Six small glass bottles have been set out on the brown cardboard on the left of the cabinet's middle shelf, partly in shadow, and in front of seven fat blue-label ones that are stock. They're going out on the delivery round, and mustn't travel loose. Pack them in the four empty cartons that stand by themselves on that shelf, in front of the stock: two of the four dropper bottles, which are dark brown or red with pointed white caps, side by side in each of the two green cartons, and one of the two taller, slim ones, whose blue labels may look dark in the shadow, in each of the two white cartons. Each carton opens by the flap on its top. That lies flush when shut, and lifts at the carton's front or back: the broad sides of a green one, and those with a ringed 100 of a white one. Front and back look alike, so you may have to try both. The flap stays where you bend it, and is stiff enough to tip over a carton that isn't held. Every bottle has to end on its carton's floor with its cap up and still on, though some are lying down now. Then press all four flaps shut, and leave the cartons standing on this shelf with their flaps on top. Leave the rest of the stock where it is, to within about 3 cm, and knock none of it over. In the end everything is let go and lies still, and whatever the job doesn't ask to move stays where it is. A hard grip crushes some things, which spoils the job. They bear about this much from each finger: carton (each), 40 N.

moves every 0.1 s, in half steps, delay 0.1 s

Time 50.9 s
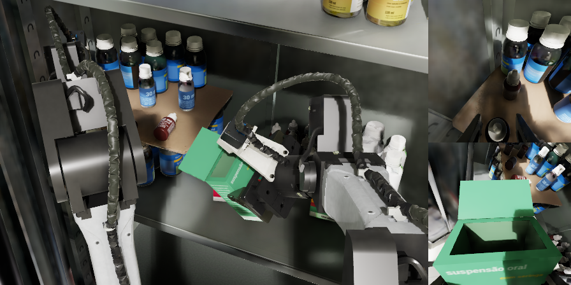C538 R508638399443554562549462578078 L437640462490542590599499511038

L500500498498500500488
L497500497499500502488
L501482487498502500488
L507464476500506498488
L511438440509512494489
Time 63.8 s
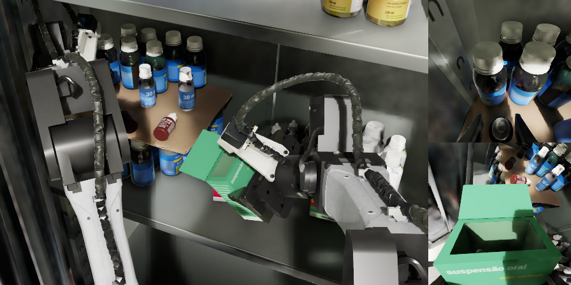C538 R508638399443554562549462578078 L440640478521542588597500477037

hold
hold
hold
L500500500502500500494
L502500500502500500494
L500502500502500500488
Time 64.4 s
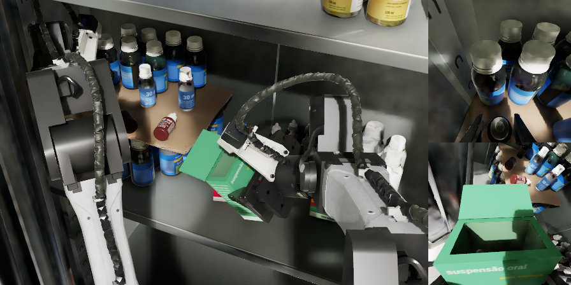C538 R508638399443554562549462578078 L441640478521543588597500477034

L500502500502500501488
L500474492507500503488
L498446482512498506488
L495406444534492513490
L492364405556486520490
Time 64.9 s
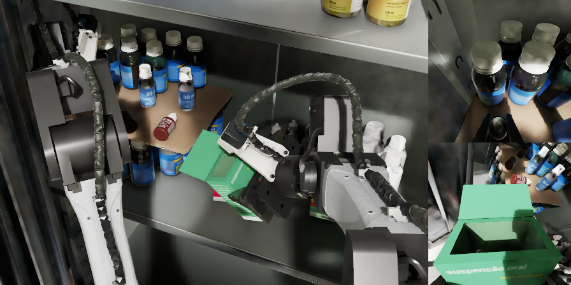C538 R508638399443554562549462578078 L441640477521542588597500477018

L503340370571486512494
L499320363581486506494
L507336355580490492494
L525362349576498480504
L542390346565506471500
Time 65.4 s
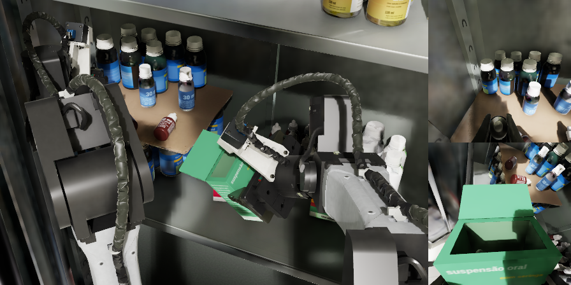C538 R508638399443554562549462578078 L444624451513513598599504486018

L552406344555512465500
L573428354536522461500
L591446362517532459500
L616470381493546461500
L629496394474554461500
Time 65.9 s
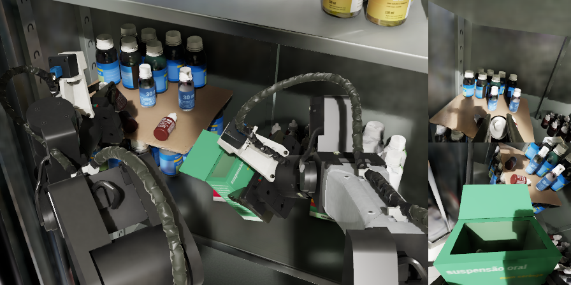C538 R508638399443554562549462578078 L457613423523488597596484476018

L631516416457560465500
L632538432447562467500
L625540446447558473500
L616524453456552477500
L596522461475534487500
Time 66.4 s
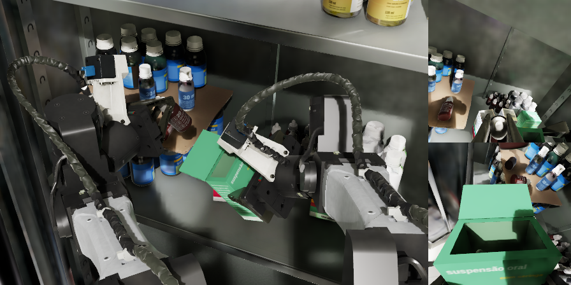C538 R508638399443554562549462578078 L482611409556499583576461449018

L577526470490518494500
L543522480
L512520491
L492508500502490501500
L490506500502490501500
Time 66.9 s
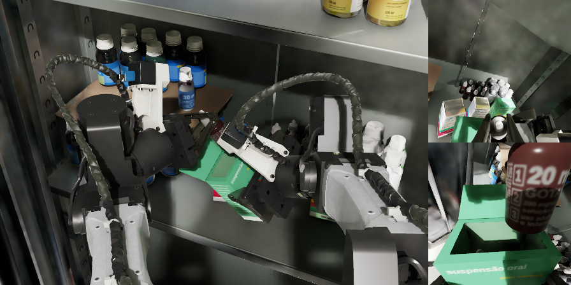C538 R508638399443554562549462578078 L496614404568503573566453441018

L491506498502492501500
L493506497502494501500
L495504497
L498502499
hold
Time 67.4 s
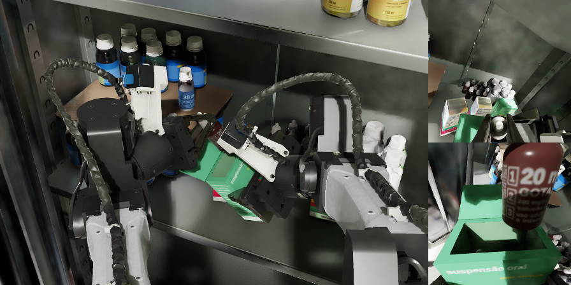C538 R508638399443554562549462578078 L495615404566503575567453443018

hold
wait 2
L502502500
L506508499502498501500
L510512500
L512512499
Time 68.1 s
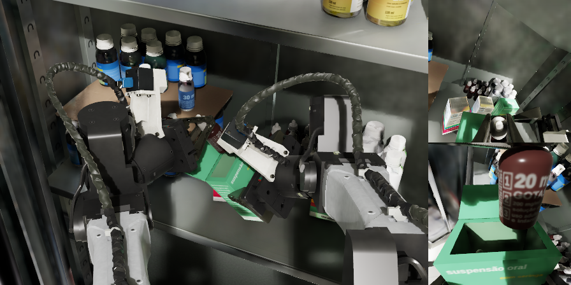C538 R508638399443554562549462578078 L495616404565503576568453444018

L516514500
L518518500502502501500
L515512501
L509504502
L503496503
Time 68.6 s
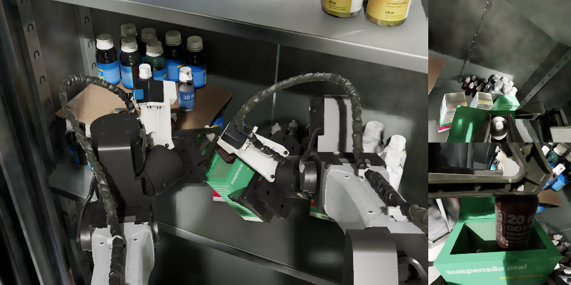C538 R508638399443554562549462578078 L498620404565504576568453444018

L502496501
L504498501
L504498501
hold
hold
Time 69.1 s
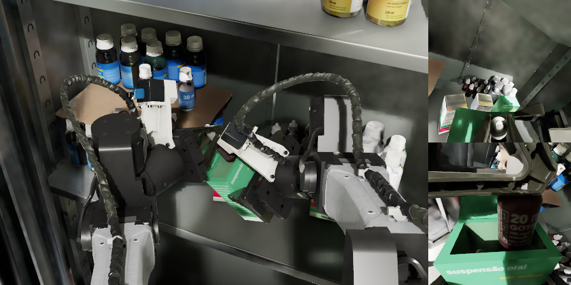C538 R508638399443554562549462578078 L498620404565503576568454443018

hold
hold
L507504503503498497500
L512510506505496497500
L515520505503496497500
L513524505501496496500
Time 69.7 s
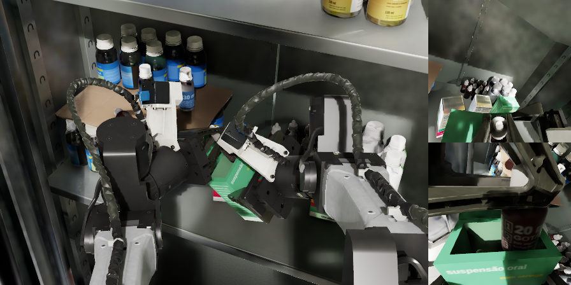C538 R508638399443554562549462578078 L500621404566501576568456441018

L515528505
L519534502497500497500
L513522501
L503508503
hold
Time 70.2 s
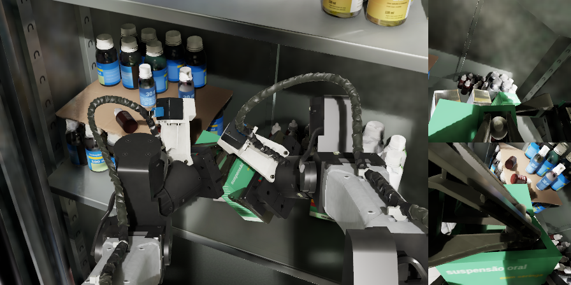C538 R508638399443554562549462578078 L504627404566502575568455441018

L499504502495498497500
L498506500495498497500
L498506500495498497500
L498506500
L498506500
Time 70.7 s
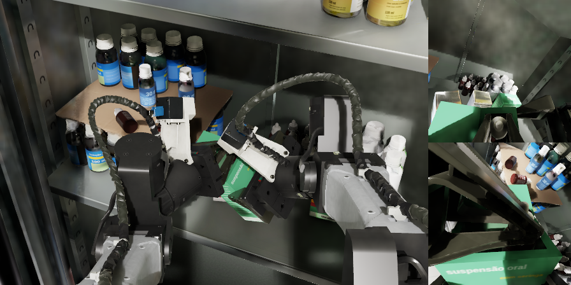C538 R508638399443554562549462578078 L504627404565501576568455442018

L500506498
L500506498
L500506498
L500504500
L502504500
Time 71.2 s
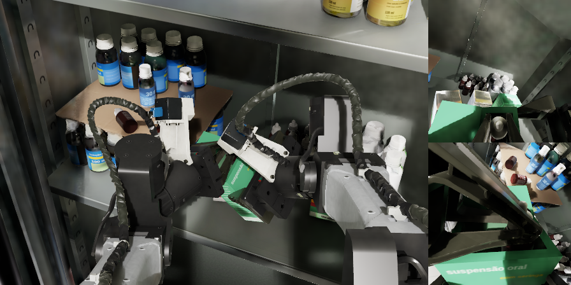C538 R508638399443554562549462578079 L503627404565501576568454443018

L502504500
L500504500498502500514
L500504500498502500512
L500504500498502500508
hold
hold
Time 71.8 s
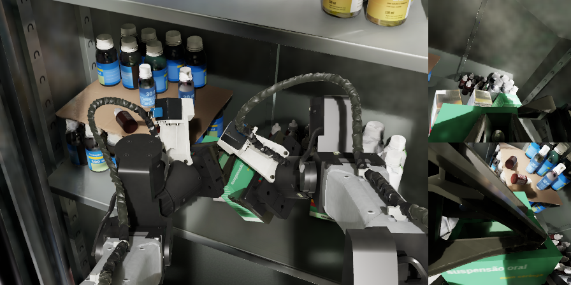C538 R508638399443554562549462578079 L503627404565501576568454443030

hold
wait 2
L493494489496506499500
L485490479492510500500
L467484471490514502500
L455472463495516505500
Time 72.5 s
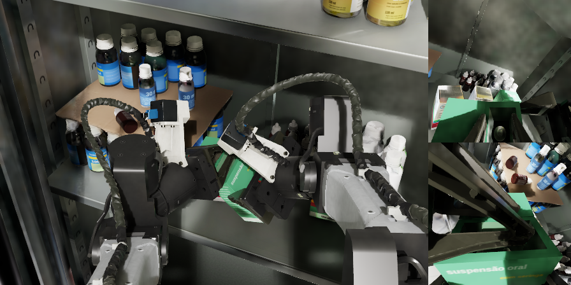C538 R508638399443554562549462579079 L501628403566504575567451444030

L440478461498518511500
L434492456499520515500
L443496468501514512500
L454492480503508512500
L481494488504508507500
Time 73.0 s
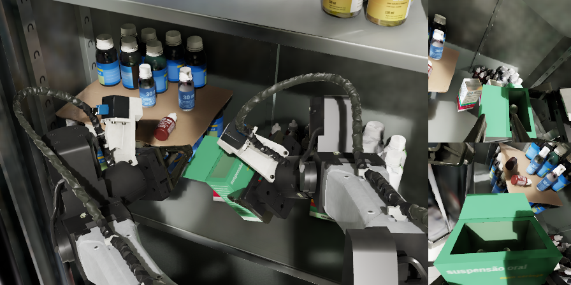C538 R508638399442554562549462579079 L485625398566510575569453445030

L494490493506506507500
L503488495508504506500
L501486498508502506500
L500484500508502506500
L500484500508502506500
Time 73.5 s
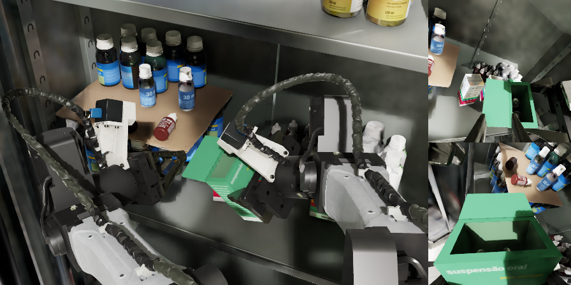C538 R508638399442554562549462579079 L483627398567512573568452445030

L500484500507502504500
L498488500
L498494500
L498496500
hold
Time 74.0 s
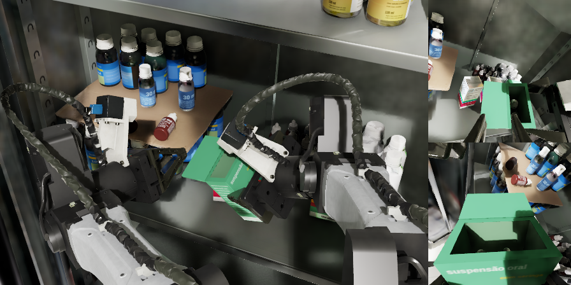C538 R508638399442554562549462579079 L483625397568511572568455443030

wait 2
L497528507507500504500
L494556512512500507500
L491594514509500504500
L491612514
L503592524501496498500
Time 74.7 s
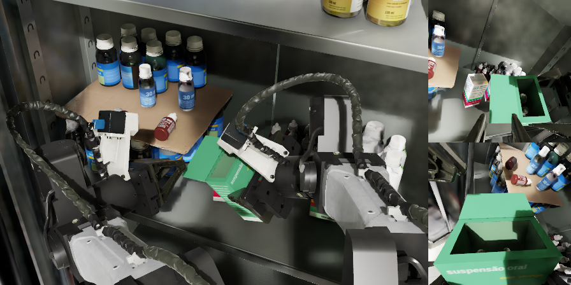C538 R508638399443554562549462579079 L483634399568510573569458441030

L515562529503494497500
L529528536501494498500
L533508544495496497500
L517482521491496496500
L500466498487498495500
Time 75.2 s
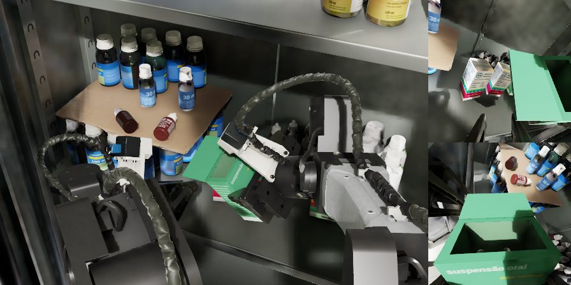C538 R508638399443554562549462578079 L488647404571511570565452441030

L484448493491494496500
R499502496 L483444498493494497500
R499504494 L502454510491494496500
R499504496 L519462518488492494500
R499502496 L537472508488492494500
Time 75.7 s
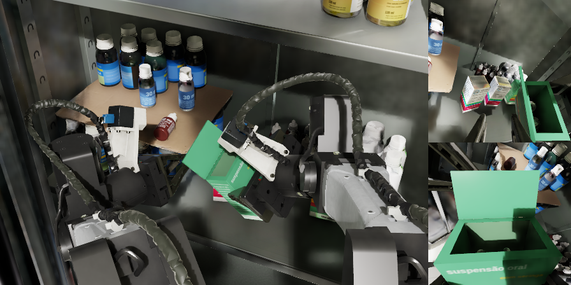C538 R508638399443553562550462578079 L486633405569510572567454442030

L546480495490492494500
L543492490493490496500
L539504493495490497500
L532528497491492496500
L527546500488492494500
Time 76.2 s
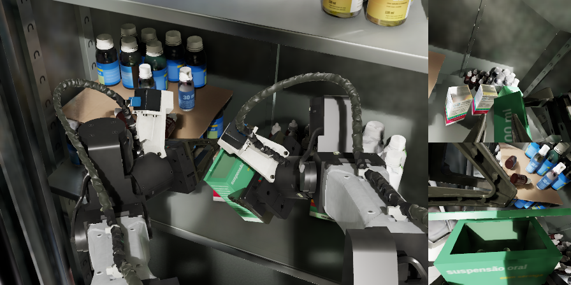C538 R508638399443554562549463578079 L496626403570508571567457439030

L513544501488494494500
L506532501491494496500
L474510485493494497500
L450498470491496498500
L456500471492498500500
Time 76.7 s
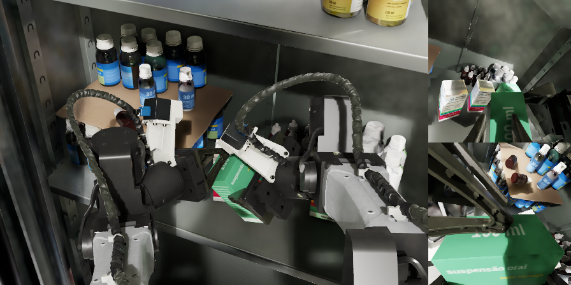C538 R508638399443554562549463579079 L497629402569509572567454442030

L487504478494504499500
L513512485493510497500
L510516491491506498500
L507514494493504497500
L505512497494502499500
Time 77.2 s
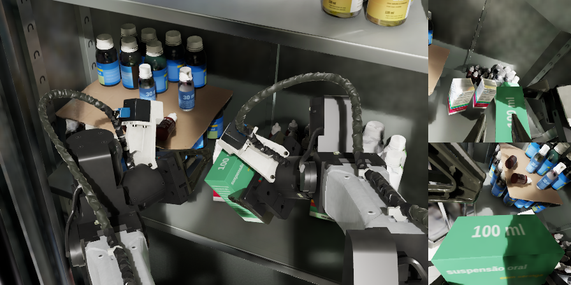C538 R508638399443554562549463578079 L492627399568509573568454442030

L504508499
L504506499
hold
hold
hold
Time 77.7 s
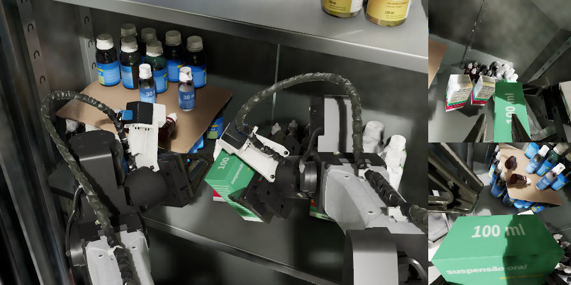C538 R508638399443554562549462578079 L493628398569511571567452443030

hold
R520500514503520505500 L475506516499482515500
R542498529509540510500 L451512530496466528500
R568508538512564516500 L424504544497452548500
R591514547513582520500 L407498550496444563500
R605516544516592523500 L399490552496446571500
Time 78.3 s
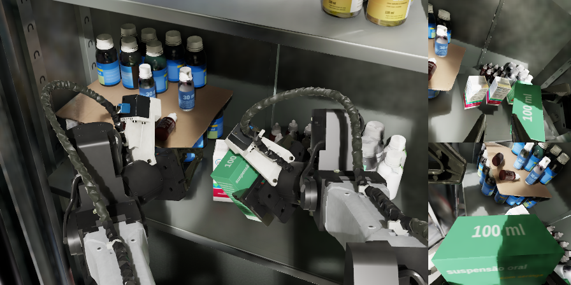C538 R512640401451549572562462569079 L487628402556519581580463453030

R612510540520594524500 L395490551492446572500
R615500529529594526500 L408494546490456562500
R618490520535594527500 L423492538491464551500
R621484509541594525500 L452494523495478530500
R621476501545594527500 L476496512499490513500
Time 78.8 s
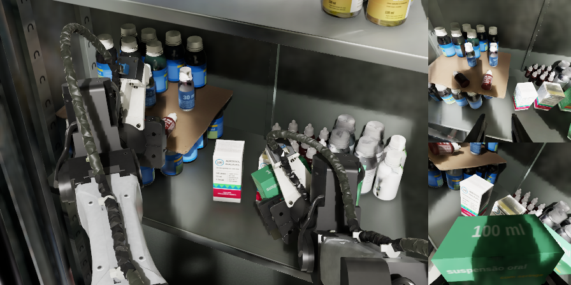C538 R528649402486541590591469528079 L472623412523536591597496477030

R621474490551592525500 L490498502501496504500
R621478482553592525500 L494494501
R619486474553590525500 L494494501
R618486467553588527500 L494494501
R620486470553584525500 L497494503
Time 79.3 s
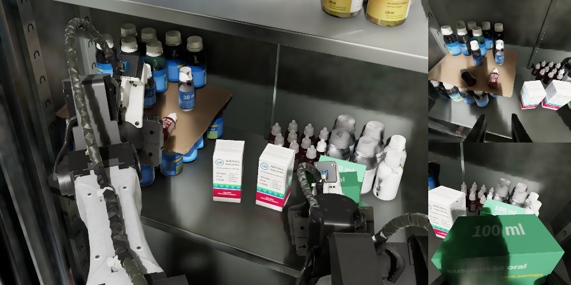C538 R546654399528525593595480476079 L471624413520538590598499479030

R620492470553582525500 L497494503
R614496494541560519500 L497494503
R609500512532540513500 L497494503
R590494524526524506500 L497494503
R565496532523512503500 L497494503
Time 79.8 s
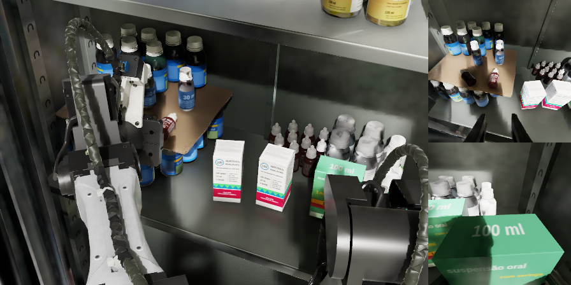C538 R565661398557517581582495443079 L471624413520538590598499479030

R536514522515506501500 L497494503
R523528511509506502500 L499494502
R515518503506508501500 L498496500
R516506498506508501500
R515506494502508501500
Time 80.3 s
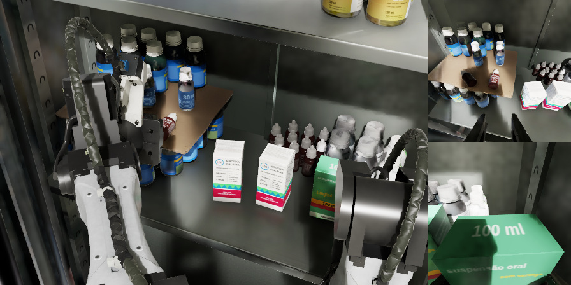C538 R570664402558513581581499442079 L471623413519537591598500479030

R515506494502508501500
R515506492502510501500
R515506492502510501500
R513506495502508501500
R511504493500508500500
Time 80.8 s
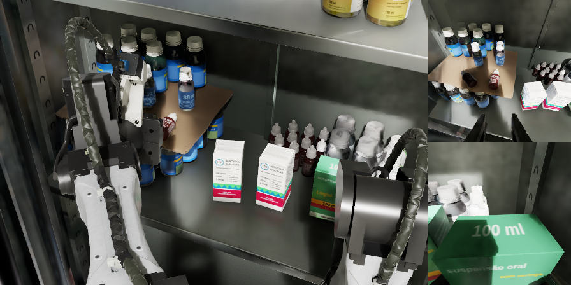C538 R571664403558512581581500442079 L471623413519537591598500479030

R509504494500506500500
R507504494
R505504495
R503504495
R501504498
